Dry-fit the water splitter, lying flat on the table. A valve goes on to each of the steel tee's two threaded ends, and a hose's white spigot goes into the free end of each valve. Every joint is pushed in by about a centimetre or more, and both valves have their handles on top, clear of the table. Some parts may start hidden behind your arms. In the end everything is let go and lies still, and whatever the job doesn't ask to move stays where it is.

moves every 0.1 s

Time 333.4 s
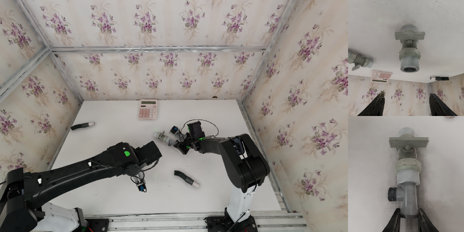C550 R504696356439570537554503584024 L454662321474581553409498459062

L500504501508497503500
L502503503508497502500
L503503504507497501500
L503504503506497501500
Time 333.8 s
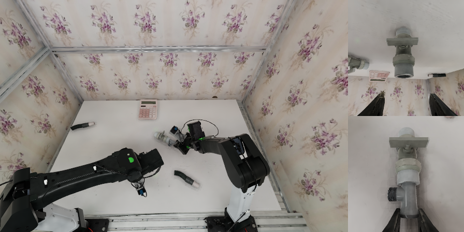C550 R504696356439570537554503584024 L453665319469577556409494458062

L503504503506497501500
L503504503506498501500
L503502504505498500500
L504499505505498499500
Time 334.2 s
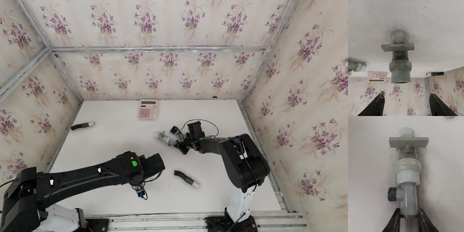C550 R504696356439570537554504584024 L452667318466575557410492457062

L505497506505498497500
L505497506504498497500
L505497506504498497500
L506497507504499497500
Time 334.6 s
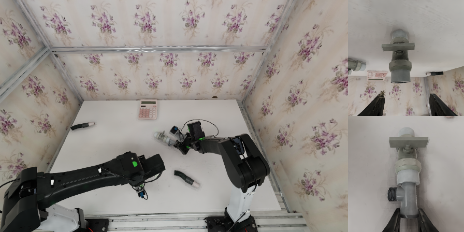C550 R504696356439570537554504584024 L452667318466574557410492457062

L506497506503499497500
L505497505503499498500
L504498504
L504497503
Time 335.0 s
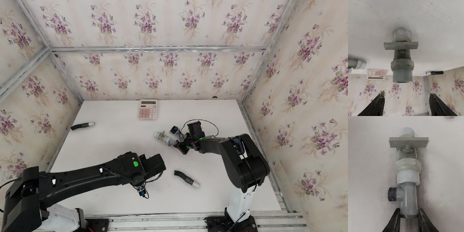C550 R504696356438570537554504584024 L453667319466573559411494456062

L504497503
L503497502
hold
hold
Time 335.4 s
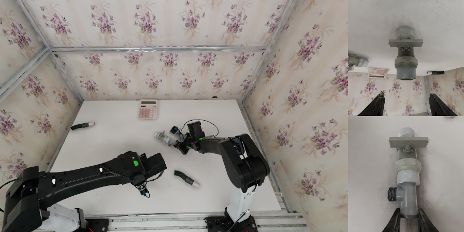C550 R503696356438570537554504584025 L454666319467573559411495455062

hold
L498512503500501500500
L497520506
L496524506500501500500
L495525506
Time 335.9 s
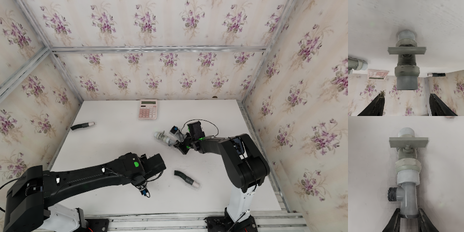C550 R503696356438570537554504584025 L454670321467573560411496455062

L497522505
L497520504
L497517503
L497514502
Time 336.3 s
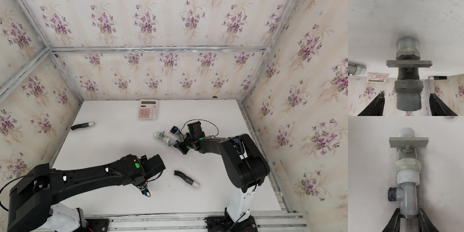C550 R503696356438570537554504584025 L453675322468573560410497456062

L496513502
L495513502
L494514502
L494513502
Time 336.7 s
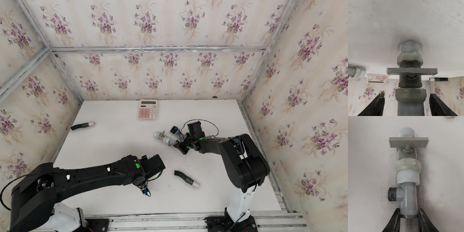C550 R503696356438570537554504584025 L453678323468573561410498456062

L495511500
L495508500
L495506499
L494506498
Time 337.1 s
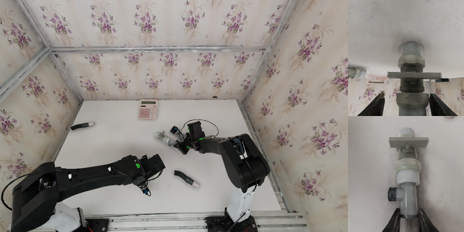C550 R503696356438570537554504584025 L454678324469573561410499456062

L494506497
L494506497
L495505498
L497503499
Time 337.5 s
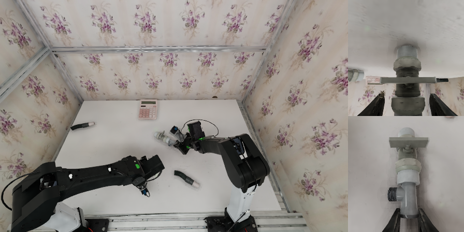C550 R503696356438570537554504584025 L452680323468573560410496456062

L499502499
hold
hold
hold
L501500500500500499460
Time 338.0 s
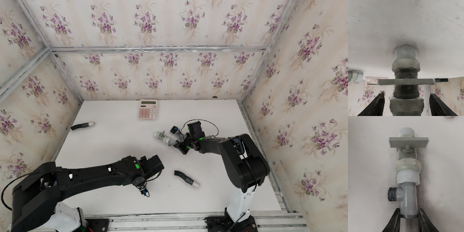C550 R503696356438570537554504584025 L452680323467573560410496456053

L500500500500500499460
L500500499500500500460
L500500499500500500461
L500500499500500500461
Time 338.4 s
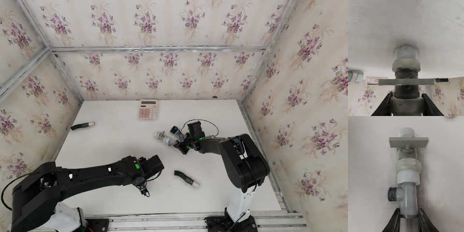C550 R503696356438570537554504584025 L452680323468573560410496456040

L500500499500500500461
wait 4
L500488500
L500477500
L503473501500494494490
L508470504501487488490
L513475507503482482490
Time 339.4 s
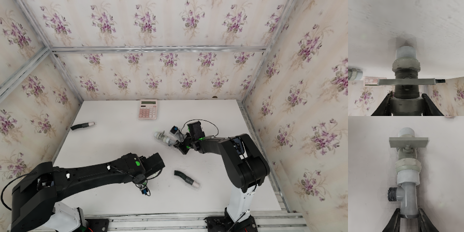C550 R503696356438570537554504584025 L453676322467576556413498452040

L513482508504479481490
L511490506503477481490
L512495506502477481490
L513496507502476480490
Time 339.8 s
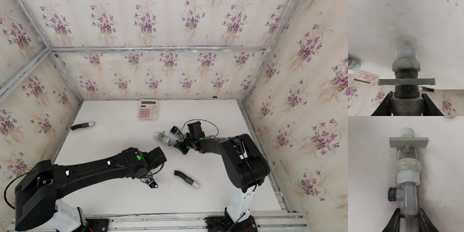C550 R503696356438570537554504584025 L456675323470581551423511437040

L515495508502476480490
L516494509503475479490
L517494509503476479490
L517494509503476479490
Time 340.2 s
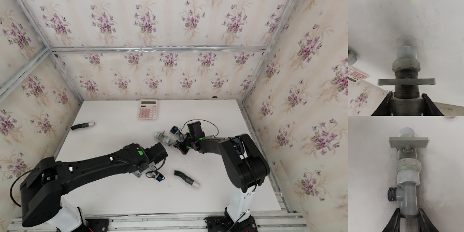C550 R503696356438570537554504584025 L459677323474586543445523420040

L518494510503476479490
L519494511503475479490
L519494511503475478490
L519494511503475478490
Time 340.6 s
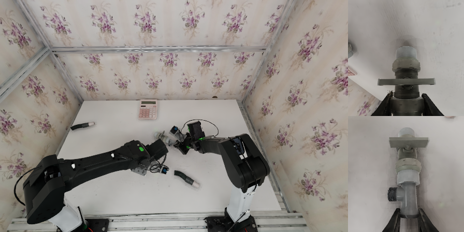C550 R503696356438570537554504584025 L462678323479590537468530410040

L520494511504475478490
L523493513504475477490
L524493514505475476490
L525492516505475476490
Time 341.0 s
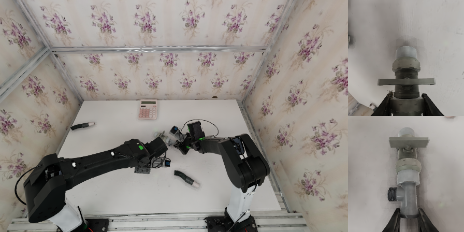C550 R503696356438570537554504584025 L465680323486593533495533406040

L525492516505475476490
L525492516505476476490
L525492516505476476490
L524493516505475476490
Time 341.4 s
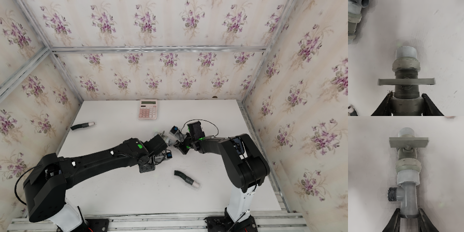C550 R503696356438570537554504584025 L470680324494594532518533407040

L523494515504475476490
L522494515504475476490
L522494515504475476490
L523492516505475476490
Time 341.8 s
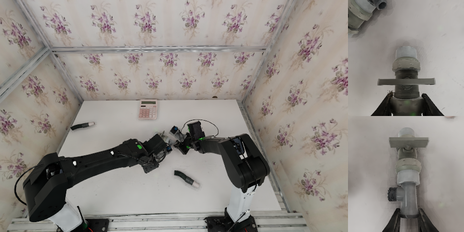C550 R503696356438570537554504584025 L474682326503595532547527416040

L524491516505475475490
L525489517505475475490
L525488517506475474490
L526489520506475474490
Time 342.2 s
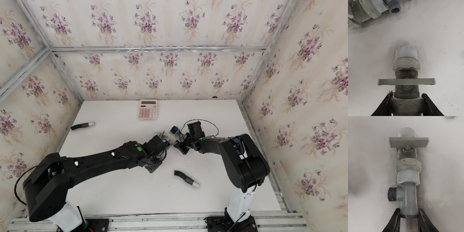C550 R503696356438570537554504584025 L478684327511594533569517429040

L527491521507475474490
L525488520507482479490
L523490521507488483490
L521492520507493488490
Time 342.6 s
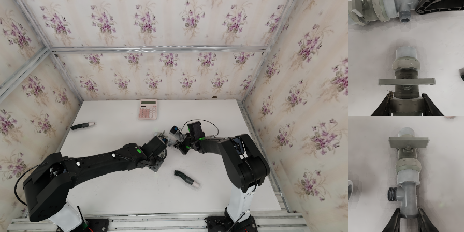C550 R503696356438570537554504584025 L481685329517591537581508442040

L518496519506495490490
L516498518506497492490
L515497518506497492490
L515496519506497493490
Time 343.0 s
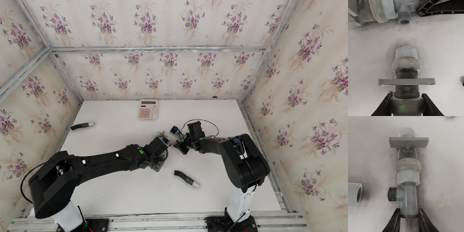C550 R503696356438570537554504584025 L482687330518591537582507444040

L515495519506497493490
L515493518506498493490
L514490517506498493490
L512490515506499494490
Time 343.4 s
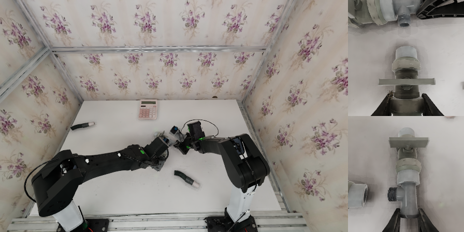C550 R503696356438570537554504584025 L483689331519591538583506445040

L511489514505499494490
L511490514505499494490
L511490514505499494490
L511490513505499495490
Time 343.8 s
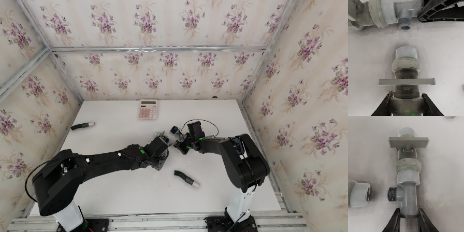C550 R503696356438570537554504584025 L484689332520590539584505445040

L510489511504499495490
L508490508504499497490
L506492506503499497490
L503495503
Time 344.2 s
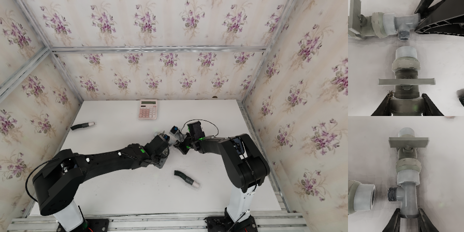C550 R503696356438570537554504584025 L486687334523588542584504446040

L500498501
hold
hold
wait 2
L501499505
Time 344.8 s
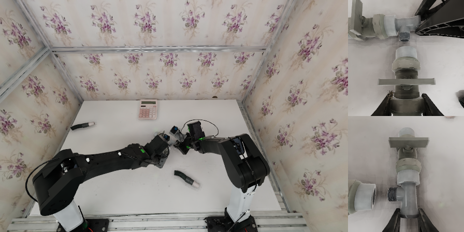C550 R503696356438570537554504584025 L486687335523588542584504446040

L503499510500499500490
L504499512
L504502511
L501506506
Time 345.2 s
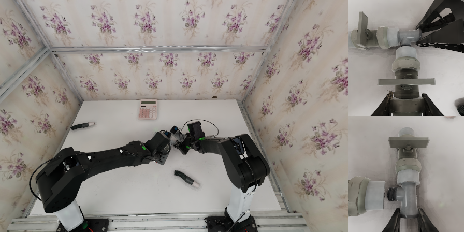C550 R503696356438570537554504584025 L488685339524586544585503448040

L501508503499500502490
L499509502
L500509502498500502490
L500509503
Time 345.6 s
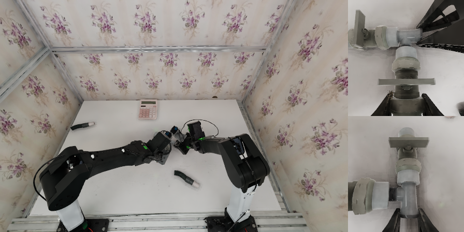C550 R504696356438570537554504584025 L489687339523587544585504448040

L501508503
L501507504
L503505505
L502505505502500499490
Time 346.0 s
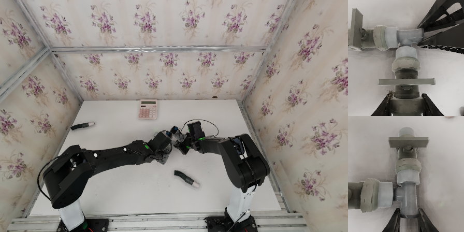C550 R504696356439570537554504584025 L489688340522587543585504448040

L502506505504501498490
L500508503506501496490
L500509502508502494490
L499508501509502493490
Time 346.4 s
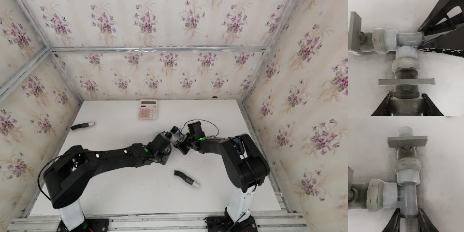C550 R504696356439570537555503584025 L490690341527584548585503448040

L497505500510502494490
L496504500511502494490
L496504499511501494490
L496503499511501494490
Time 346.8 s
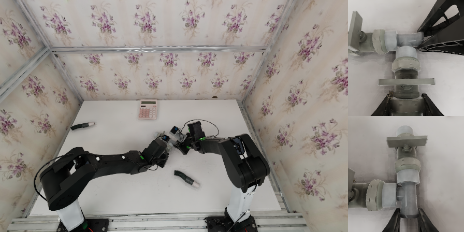C550 R504696356439570537555503584025 L490692341534576555585501447040

L496502498510501495490
L496500499507501497490
L496498499505501499490
L496498499503501500490
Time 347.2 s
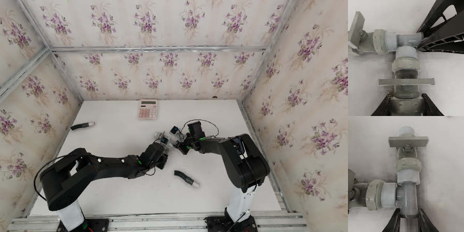C550 R504696356439570536554504584025 L489693341537572559585501447040

L497498499
L497497499
L497497499
L498497499
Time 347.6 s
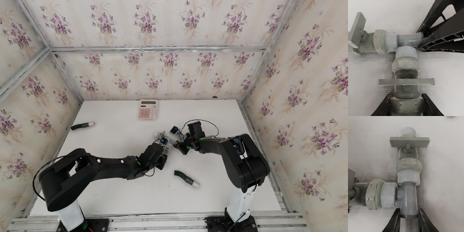C550 R503696355438570536554505584025 L489693341537571560584502446040

R501500502 L499498500
R501500502
R501500502
R501500502
R501500502
R501500502
R501500502 L501499500500500499523
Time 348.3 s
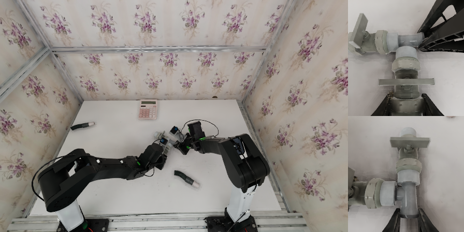C550 R503696355438570536554505584025 L488693341536571560584502446040

R501500502 L500499500500500499523
R501500502 L500499500500500499521
L498506497
L496512495496500503500
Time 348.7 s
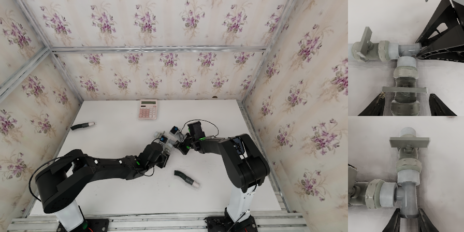C550 R503696355438570536554505584025 L490689342539567563585501447061

L496513495496500504500
L492505488496500504500
L488496481497500503500
L482478479497498501500
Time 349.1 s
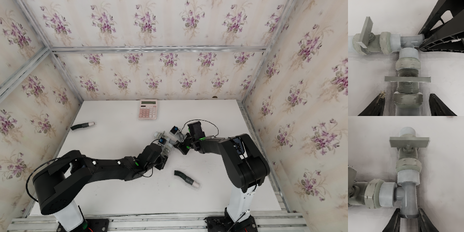C550 R504696355438570536554504584025 L487690339537570561585502447061

L481460482498496499500
L475461495498490495500
L466474504496484494500
L469494506494485496500
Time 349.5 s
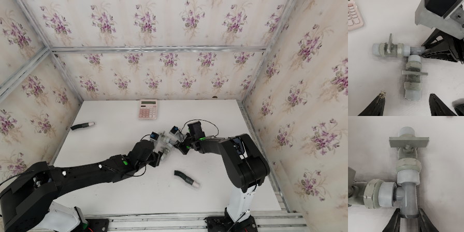C550 R504696356439570536554504584025 L480676339536567565589496455061

L463503509492482496500
L462502510493481494500
L469499508495485495500
L468496511496484493500
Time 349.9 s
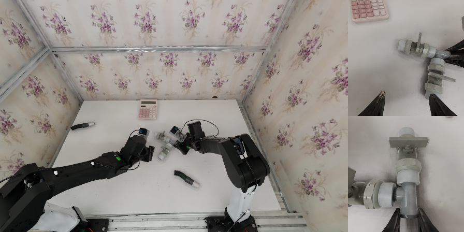C550 R504696356439570536554504584025 L470676343528568567595489471061

L467497513495482492500
L472500510496485493500
L470500510495484492494
L468500510495483491494
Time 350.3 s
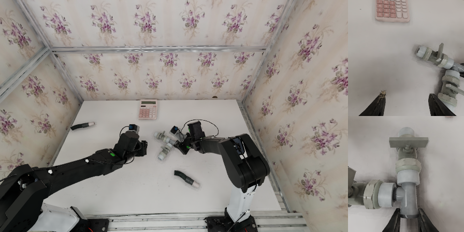C550 R504696356439570537554504584025 L460675348521569570598482489058

L475499508496486492500
L471500510496484491495
L471500511495483490495
L478500508496487492500
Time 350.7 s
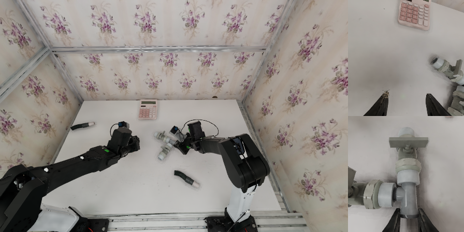C550 R504696356439570537554504584025 L451675352515569571597475505052

L473499511496485491495
L473498514496484490495
L479497512497487491500
L475496516497485491500
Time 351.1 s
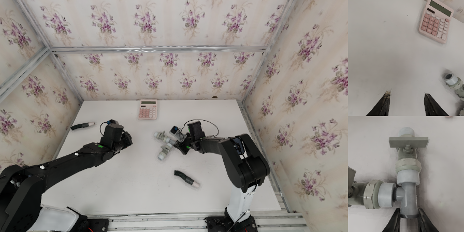C550 R504696356439570537554504584025 L439674357506570571591467524048

L474499516495484490500
L481501513495487492500
L475502514495485491492
L473504514495484490492
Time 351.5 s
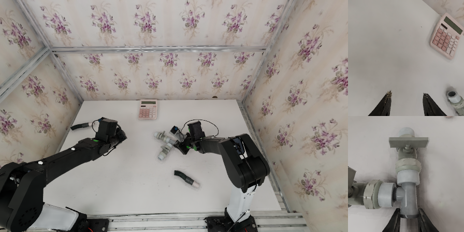C550 R504696356439570537554504584025 L430673362501572570583461539043

L479503512495487491500
L475503515495484491500
L474503515495483490500
L480503513495487492500
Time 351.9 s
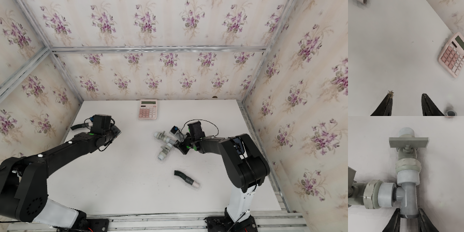C550 R504696356439570537554504584025 L421673367494574567571456554041

L474504513495485491500
L472504514494483490500
L479504512495487491500
L474505513494485491500
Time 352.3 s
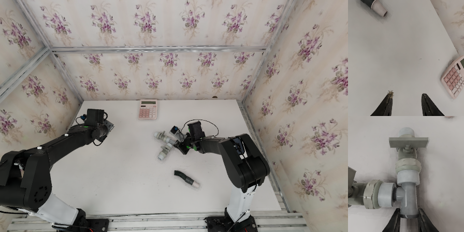C550 R504696356439570537554504584025 L411673372489576564558452566041

L472506512494483490500
L479506511494486491500
L474507511494484490500
L472508511493483489500
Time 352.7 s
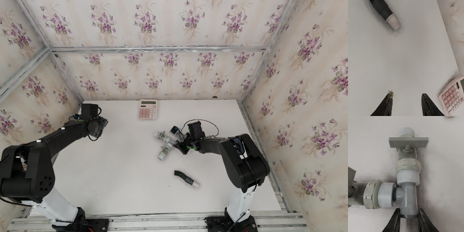C550 R504696356439570537554504584025 L401672377485578560542450576041

L479508510494487491500
L474509510494484491500
L473511509493483489500
L480509509494486491500
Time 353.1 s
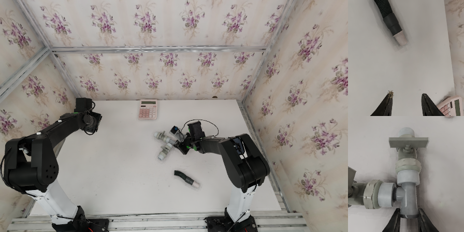C550 R504696356439570537554504584025 L391673382481581556524449582041

L474511509493484490500
L473513508492483489500
L479513508493486490500
L477517506493485490500
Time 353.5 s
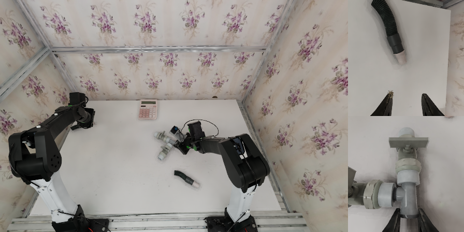C550 R504696356439570537554504584025 L381673387479584551506449586041

L480519503492485490500
L480518507493486490500
L487515502494490492500
L490515499494491493500
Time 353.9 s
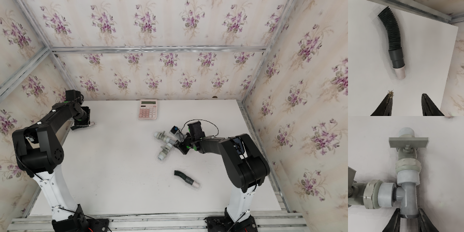C550 R504696356439570537554504584025 L374676390478586546491452587041

L493514499494492494500
L492514502494493494500
L492515500494493494500
L493515498494494494500
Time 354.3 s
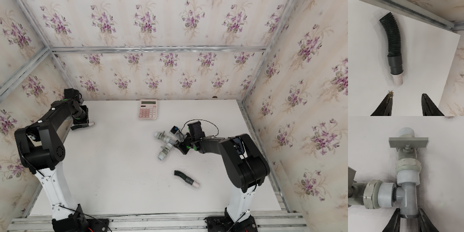C550 R504696356439570537554504584025 L371677392478587544484453587041

L494515497494495495500
L496514498495495495500
L496514499495495495500
L497513498495496495500
